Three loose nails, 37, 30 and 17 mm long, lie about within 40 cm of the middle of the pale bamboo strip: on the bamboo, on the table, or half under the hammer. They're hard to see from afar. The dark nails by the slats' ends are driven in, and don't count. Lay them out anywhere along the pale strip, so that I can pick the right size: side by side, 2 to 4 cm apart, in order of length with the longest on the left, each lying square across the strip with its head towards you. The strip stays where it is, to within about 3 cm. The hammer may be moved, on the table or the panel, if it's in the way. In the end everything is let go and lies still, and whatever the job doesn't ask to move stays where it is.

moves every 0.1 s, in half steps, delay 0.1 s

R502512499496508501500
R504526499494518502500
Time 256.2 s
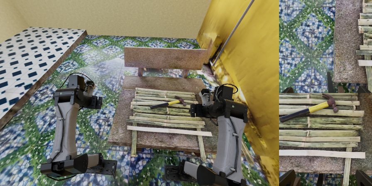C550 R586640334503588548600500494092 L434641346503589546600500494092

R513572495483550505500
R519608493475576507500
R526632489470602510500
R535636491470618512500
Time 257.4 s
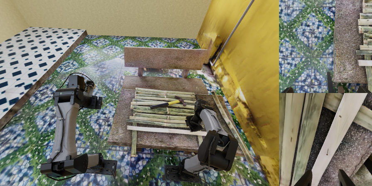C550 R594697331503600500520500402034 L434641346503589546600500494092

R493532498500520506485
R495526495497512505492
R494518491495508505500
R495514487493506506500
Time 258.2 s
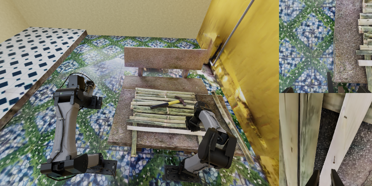C550 R594700333502600503514503401019 L434641346503589546600500494092

R493508481491504504500
R494506483493504504500
R494502485495502503500
R495500487
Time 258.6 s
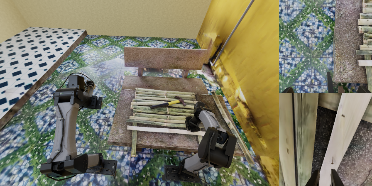C550 R593701332500600501512501401019 L434641346503589546600500494092

R496498491
R499498496
hold
hold
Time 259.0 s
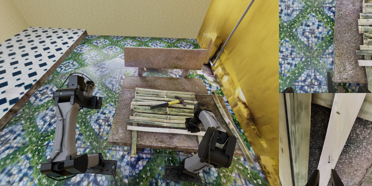C550 R593702331499600500511500401019 L434641346503589546600500494092

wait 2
R501498498
R500500494
R500506492
R500510492
R502512499503500497500
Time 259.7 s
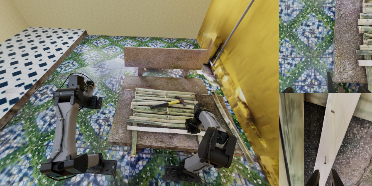C550 R593703329498600497511498401019 L434641346503589546600500494092

R504512507505500497500
R506512515509502496500
R507516519509502496500
R507518519509502496500
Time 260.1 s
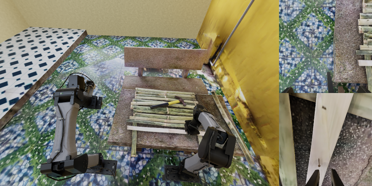C550 R592706327498600496510496401019 L434641346503589546600500494092

R507518519509502496500
R507516519507502496500
R506514517507502496500
R506512517507500496500
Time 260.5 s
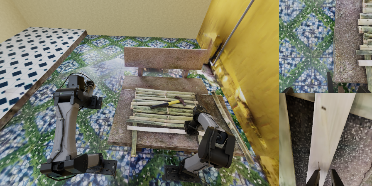C550 R592707327498600497510497401019 L434641346503589546600500494092

R506510515505500497500
R505508513
R506506515
R508506514
R506506515
R506506515
R505504513
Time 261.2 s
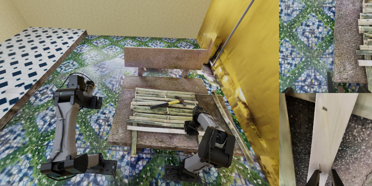C550 R592708327498600497509497400019 L434641346503589546600500494092

R505504511
R505502511
R505500511
R504498509
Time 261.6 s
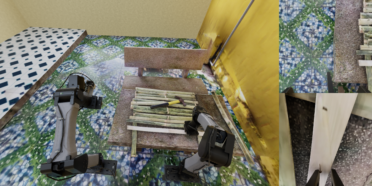C550 R592708327498600497509497400019 L434641346503589546600500494092

R506498509
R506498509
R504498509
R504498509
R504498509
R506498507
R504498507
R504498507
R504498507
R504498507
R504498507
R503498505
